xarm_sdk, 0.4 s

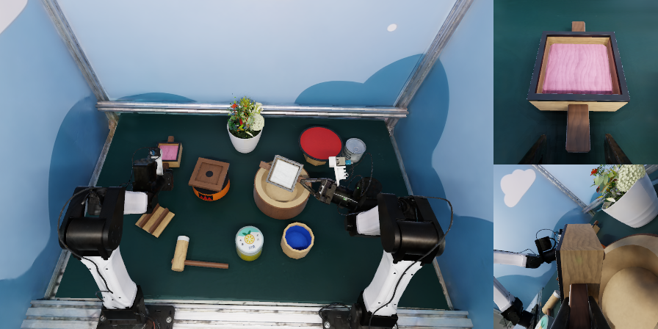R 375 -168 141, 40 92 0, 58 -25 -77, 16. L 467 317 30, 80 2 -60, 2 -100 0, 51. Camera -80 7 901, 56 1 -83, 3 -100 1
right.set_servo_cartesian([375.5, -167.9, 140.9, -90.2, -39.2, -23.4])
right.set_gripper_position(143)
left.set_servo_cartesian([467.4, 316.9, 30.4, -179.6, -53.3, 0.9])
left.set_gripper_position(463)

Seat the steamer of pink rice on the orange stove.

right.set_servo_cartesian([375.5, -167.9, 142.0, -90.2, -62.4, -23.4])
right.set_gripper_position(0)
left.set_servo_cartesian([482.3, 316.3, 26.2, -179.6, -54.5, 0.5])
left.set_gripper_position(472)
